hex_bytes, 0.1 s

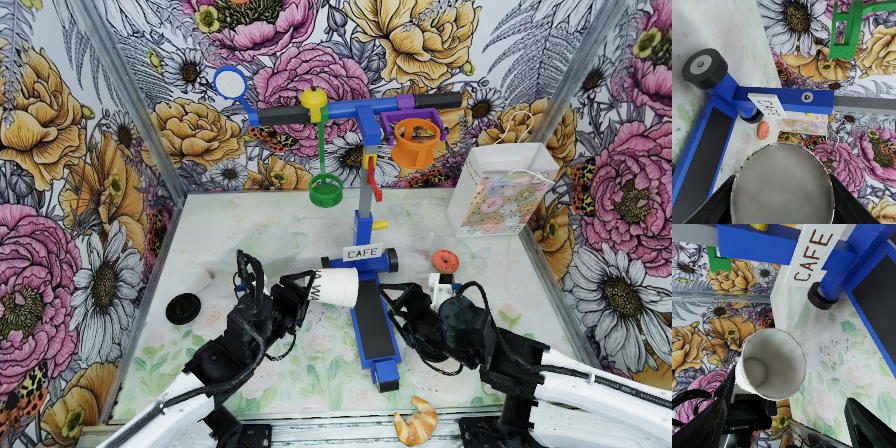R 108 637 322, -65 37 66, 33 92 -18, 86. L -59 643 362, 51 28 81, 18 -96 22, 64. Camera 860, 0 77 64, 100 0 0

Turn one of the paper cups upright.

7B880082D82F80984C0ED7EB7E18177E57DD7A556C
